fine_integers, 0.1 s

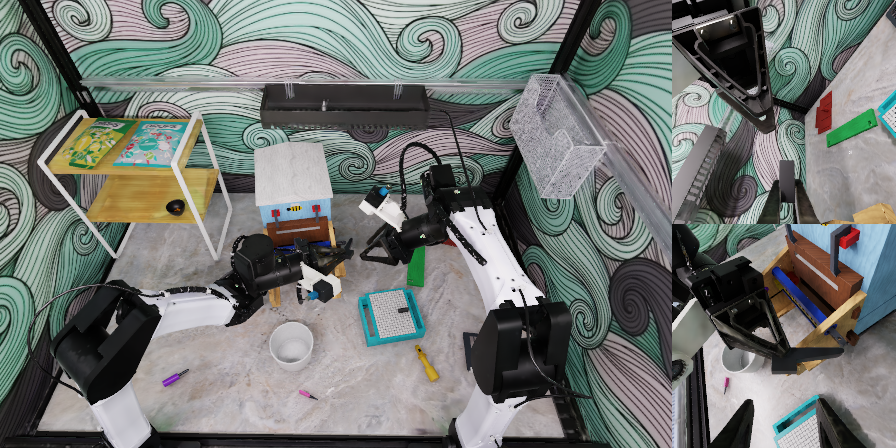R 345 -128 254, 9 78 -62, 89 -34 -29, 44. L 351 -70 224, 38 -92 -7, -35 -7 -94, 9. Camera -124 -68 885, 65 1 -76, 1 -100 0
34480,-12827,25404,-20103,-11947,-6883,4408,35139,-6957,22386,-8322,21228,-21211,931

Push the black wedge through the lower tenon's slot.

34576,-12038,24488,-20136,-11911,-6926,4490,35140,-6958,22387,-8316,21228,-21209,0
